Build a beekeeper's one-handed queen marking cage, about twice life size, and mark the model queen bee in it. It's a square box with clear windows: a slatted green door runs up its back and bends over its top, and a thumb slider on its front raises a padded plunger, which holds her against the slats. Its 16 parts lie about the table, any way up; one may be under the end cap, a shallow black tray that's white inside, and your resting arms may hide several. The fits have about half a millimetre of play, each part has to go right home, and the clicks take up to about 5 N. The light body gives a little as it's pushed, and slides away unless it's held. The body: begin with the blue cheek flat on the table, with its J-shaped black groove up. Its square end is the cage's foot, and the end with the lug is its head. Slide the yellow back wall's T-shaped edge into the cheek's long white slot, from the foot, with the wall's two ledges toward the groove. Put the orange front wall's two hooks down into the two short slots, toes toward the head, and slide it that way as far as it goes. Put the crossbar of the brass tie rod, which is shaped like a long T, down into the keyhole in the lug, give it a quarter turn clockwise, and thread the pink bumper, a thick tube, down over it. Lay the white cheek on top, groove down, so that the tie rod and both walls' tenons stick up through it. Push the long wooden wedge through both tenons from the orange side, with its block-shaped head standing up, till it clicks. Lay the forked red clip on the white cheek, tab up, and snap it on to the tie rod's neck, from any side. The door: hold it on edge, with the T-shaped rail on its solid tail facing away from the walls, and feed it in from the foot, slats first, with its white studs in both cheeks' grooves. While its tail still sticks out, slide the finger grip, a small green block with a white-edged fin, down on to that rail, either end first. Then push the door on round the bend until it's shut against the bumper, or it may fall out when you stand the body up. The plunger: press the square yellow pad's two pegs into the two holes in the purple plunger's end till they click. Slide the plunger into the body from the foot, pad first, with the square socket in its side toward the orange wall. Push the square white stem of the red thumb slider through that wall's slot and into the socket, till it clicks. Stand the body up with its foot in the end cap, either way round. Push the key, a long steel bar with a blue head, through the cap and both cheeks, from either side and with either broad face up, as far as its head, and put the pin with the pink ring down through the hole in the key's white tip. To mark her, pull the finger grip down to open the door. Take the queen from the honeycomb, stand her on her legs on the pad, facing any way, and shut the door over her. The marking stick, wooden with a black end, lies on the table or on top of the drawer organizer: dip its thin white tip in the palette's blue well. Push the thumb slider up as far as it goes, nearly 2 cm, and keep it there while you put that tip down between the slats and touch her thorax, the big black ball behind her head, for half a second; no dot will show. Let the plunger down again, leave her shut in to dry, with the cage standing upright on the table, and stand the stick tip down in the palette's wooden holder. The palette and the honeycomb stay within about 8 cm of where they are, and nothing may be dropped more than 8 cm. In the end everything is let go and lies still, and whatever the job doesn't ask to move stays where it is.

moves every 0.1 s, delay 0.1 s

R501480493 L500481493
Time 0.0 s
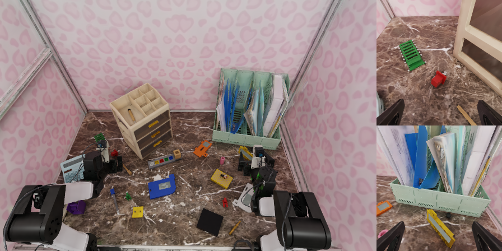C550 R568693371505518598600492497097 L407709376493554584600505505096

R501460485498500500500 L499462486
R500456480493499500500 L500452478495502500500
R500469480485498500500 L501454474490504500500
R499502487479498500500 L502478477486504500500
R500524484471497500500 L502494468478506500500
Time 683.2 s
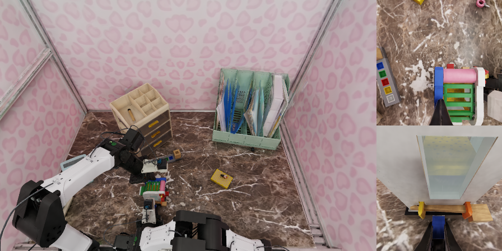C550 R462724323502550587600499498016 L464694341548588497498498400000

R500499503 L477535483491499515500
R500499503 L477535483491499515500
R500499502 L477535483491499515500
R500499502 L477535483491499515500
R500499502 L477535483491499515500
R500499502 L477535483491499515500
R500499502 L477535483491499515500
R500499502 L477535483491499515500
R500499502 L477535483491499515500
R500499502 L477535483491499515500
R500499502 L477536483491499515500
R500499502 L477535483491500515500
R500499502 L477535483491499515500
R500499502 L477535483491499515500
R499500498500499500490 L477535483491499515500
R498502494499499500490 L477535483491499515500
R499502494499499499514 L477535483491499515500
R498501494499499500513 L477535483491499515500
R498502494499499500511 L477535483491500515500
R496504489497497500500 L477536483491499515500
R495504487497497500500 L477535483490499515500
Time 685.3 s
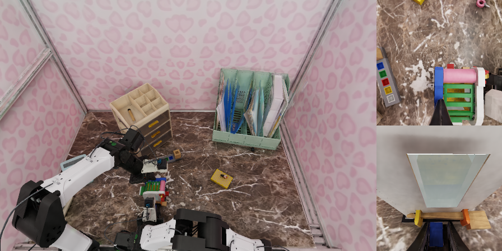C550 R463723325504548588600500496028 L464694341548588497498498400000

R495504487497497500500 L477535483490499515500
R496504489497497500500 L481529486492500512500
R496504491497498500500 L485523489494500510500
R497504491497498500500 L489516493496500507500
R498504493497498500500 L492512495497500505500
R499504496 L492510496497499505500
R500502499 L495507498498500503500
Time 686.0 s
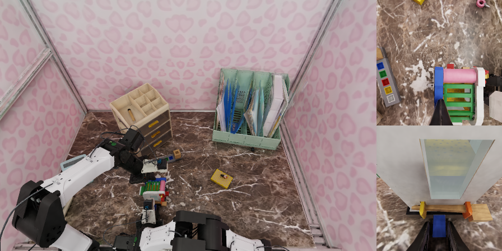C550 R462724322502549587600500498029 L464694341548588497498498400000

L497504499499500502500
L498502500500500502500
L500500501501500501500
L500499502501500500500
L500496503
R502500501 L500493502
R502501501 L500493501
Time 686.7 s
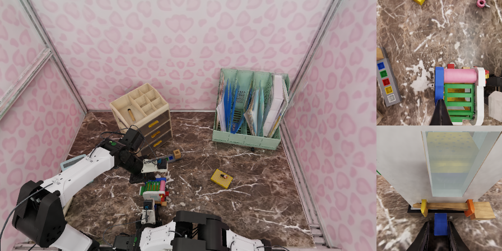C550 R461724322501551586600501498029 L464693342548588498498498400000

L499496500
L499498499
hold
hold
hold
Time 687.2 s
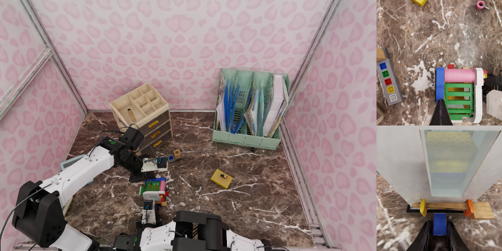C550 R462724322501551586600500498029 L464692342548588497498498400000

R501491484 L497485501
R501481468 L495471501
R513472469494503501500 L486465500
R523465478488506504500 L475469497
R537464492483509505500 L463478492
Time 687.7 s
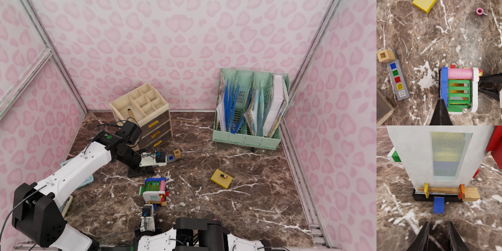C550 R462720314500553585600500500029 L462684344549587500499500400000

R544470500481510503500 L459481490
R537485500483508500500 L468485489499503499500
R536491497482508500515 L484489489500504498500
R537492495481507500515 L497493489500505498500
R534492495483506500507 L502494492500504497500
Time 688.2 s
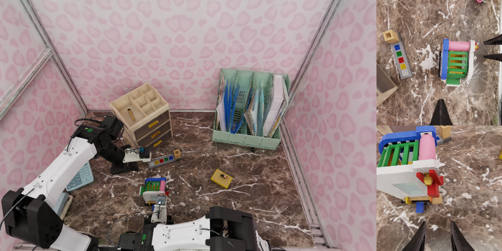C550 R475707313502569573599507490039 L449679344546589499501498400000

R534486496482507501500 L502494494500503497500
R536486495480507501500 L503494495501502497500
R532492495483506499500 L503494496501502497500
R536495494481506499500 L502495497501501497500
R539499492479505500500 L502496497
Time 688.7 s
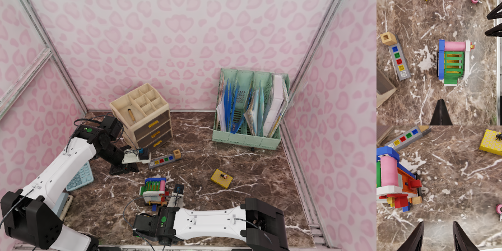C550 R487699314503582557597511480043 L450679343547588498499498400000

R547506492476506500500 L501498498
R548509492475506501500
R544515490474505502500
R542521489473505502500 L499502500
R527517488479502501500 L499502500
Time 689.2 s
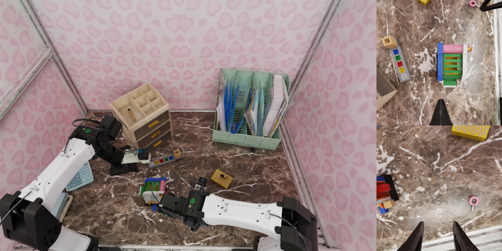C550 R506700314504594534594508467043 L450677342548587498498499400000

R524516488480502503500
R526516489479502504500 L499502500
R523514492483502504500
R521512493484501504500
R516511491484500504500
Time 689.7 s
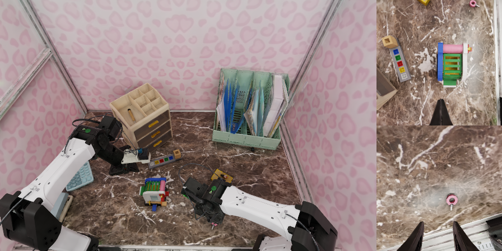C550 R519706312501599512591504458043 L450677342548587498498499400000

R518512492484501504500
R515509493487500503500
R507510492491498502500
R501511492493497502500
R499513493495498501500
